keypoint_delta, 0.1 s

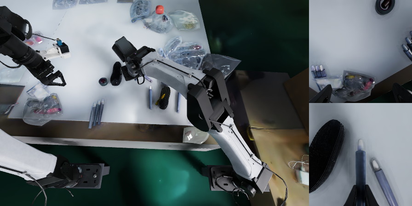R -113 512 404, -24 84 48, 91 2 41, 15. L -404 416 313, 2 100 9, 74 4 -67, 94. Camera 554, -1 91 42, 100 1 0

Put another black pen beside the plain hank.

R498516501507498507499497502 L500500500503500497497500503
